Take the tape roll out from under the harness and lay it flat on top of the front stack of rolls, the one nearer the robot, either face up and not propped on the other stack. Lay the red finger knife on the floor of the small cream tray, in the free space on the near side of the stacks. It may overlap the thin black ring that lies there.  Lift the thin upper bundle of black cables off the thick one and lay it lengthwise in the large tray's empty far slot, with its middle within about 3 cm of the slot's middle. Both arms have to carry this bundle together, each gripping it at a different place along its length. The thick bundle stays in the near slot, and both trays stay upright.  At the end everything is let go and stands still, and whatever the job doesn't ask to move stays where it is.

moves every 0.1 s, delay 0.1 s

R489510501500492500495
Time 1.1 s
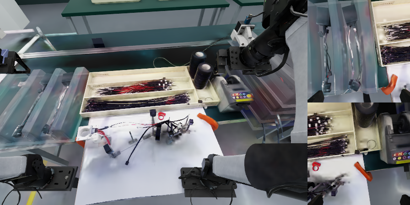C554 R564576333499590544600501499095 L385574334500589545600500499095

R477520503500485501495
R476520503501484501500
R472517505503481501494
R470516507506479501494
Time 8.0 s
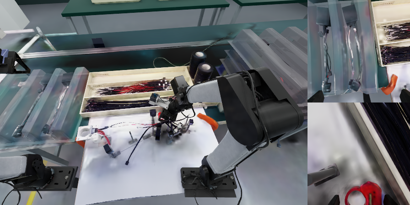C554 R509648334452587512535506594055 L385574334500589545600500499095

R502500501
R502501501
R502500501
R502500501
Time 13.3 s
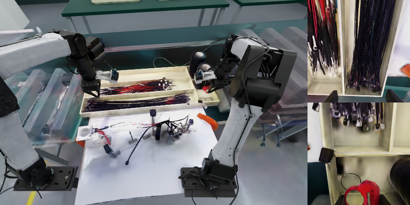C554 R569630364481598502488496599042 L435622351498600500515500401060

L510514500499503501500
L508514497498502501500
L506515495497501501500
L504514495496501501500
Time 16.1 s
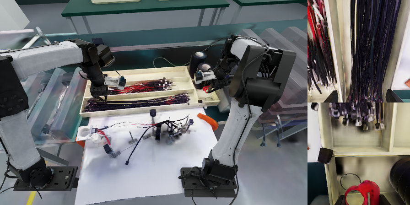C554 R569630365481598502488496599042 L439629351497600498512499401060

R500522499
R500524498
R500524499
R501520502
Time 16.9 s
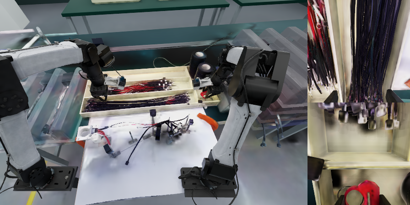C554 R569641364480598501488496599042 L439629351497600498512499401060

R501509500
R501509499
R501511498
R500512497
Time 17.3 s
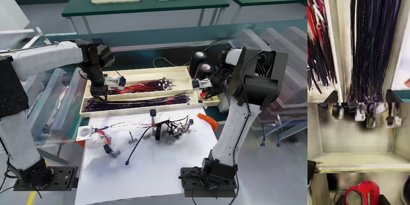C554 R569643364481598502488495599042 L439629351497600498512499401060

R501510497
R501507498
R501504498
R501503498
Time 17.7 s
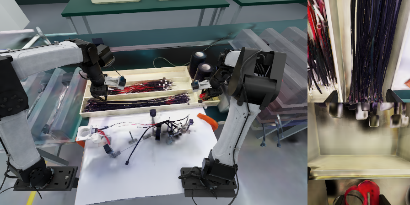C554 R569645365481598502488495599042 L440629351497600498512499401060

R501502497
R500502497
R500502497
R500501498
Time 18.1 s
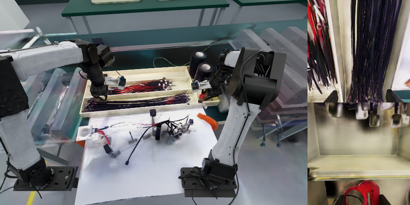C554 R569646364481598502488496599042 L440629351497600498512499401060

hold
hold
hold
R500500500500500500514
R500500500500500500511
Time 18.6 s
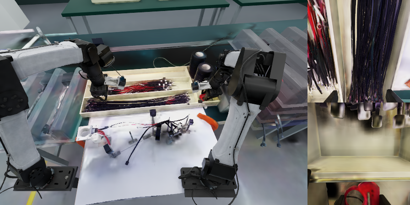C554 R569646364481598502488496599046 L440629351497600498512499401060

R500500500500500500506
hold
hold
hold
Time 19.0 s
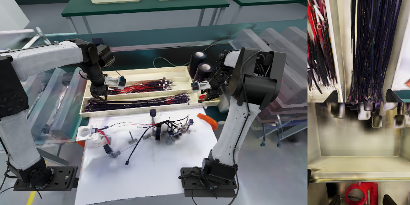C554 R569646364481598502488496599053 L440629351497600498512499401060

R500477497
R499455493
R489437491500500499500
R481424491502500497500
R468440490502500495500
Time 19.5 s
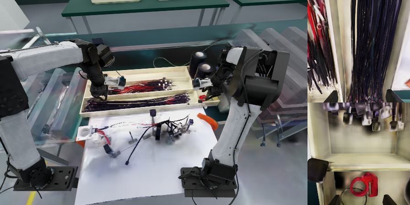C554 R567635363481598501488496599053 L440629351497600498512499401060

R458463489499500494500
R455485489497502494500
R472495490496504495500
R476495491498505494500
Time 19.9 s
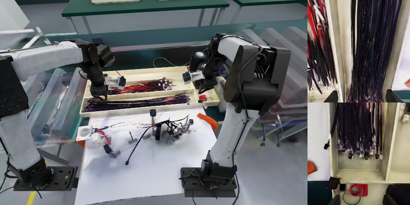C554 R552628361484599499483498599053 L440629351497600498512499401060

R473491495501505493500
R466491496502504492500
R472489500503503494500
R472490501504504494504
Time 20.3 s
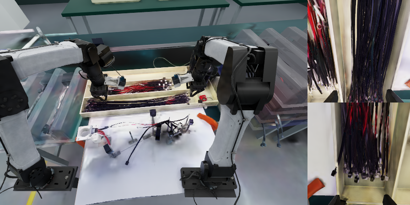C554 R541629358489599496483502599053 L440629351497600498512499401060

R472490501504505494500
R469491501504505493500
R473491501504503494500
R477491503504503495500
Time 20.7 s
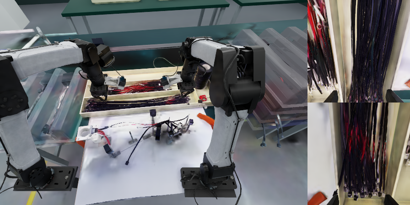C554 R530630357494600496484503599056 L440629351497600498512499401060

R483491505504504495500
R485492506504505496500
R486493506503504496500
R486495504502503496500
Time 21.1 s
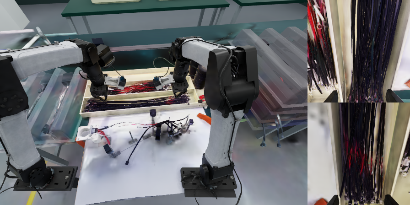C554 R525629357497600498486502599056 L440629351497600498512499401060

R490496504502503496500
R493496503501502497500
R493495503501502497500
R493495504501502497500
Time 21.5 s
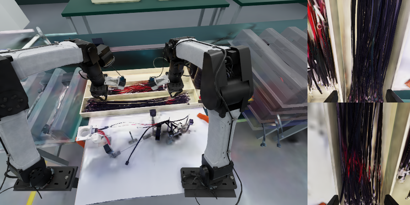C554 R521629357498600498487502599056 L440629351497600498512499401060

R492495503501502497500
R495495502501501497500
R498495502502501498500
R500495502
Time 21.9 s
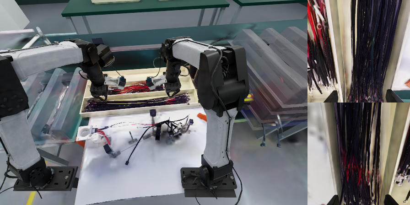C554 R519629357499600498487502599056 L440629351497600498512499401060

R501495503
R501495503
R501495503
R500495502
R500495502
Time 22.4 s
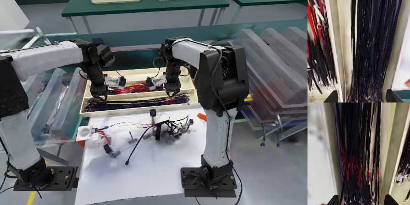C554 R520629357500600498488502599056 L440629351497600498512499401060

R499495502
R500496502
R500497500
hold
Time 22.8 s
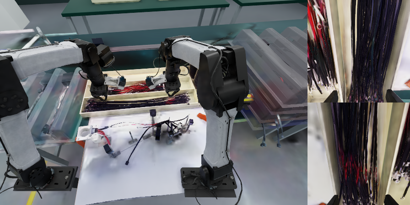C554 R519628358501600499488501599056 L440629351497600498512499401060

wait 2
R500513499 L502513497
R500525499500501500500 L503524494
R500527499 L503526493
R499527502 L503527495
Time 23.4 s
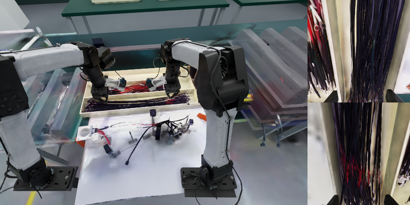C554 R520633356502600497488503599056 L440634349497600498511498401060

R498526506 L503524500
R498528504 L501526499
R499528503 L500526498
R499527503 L500524498
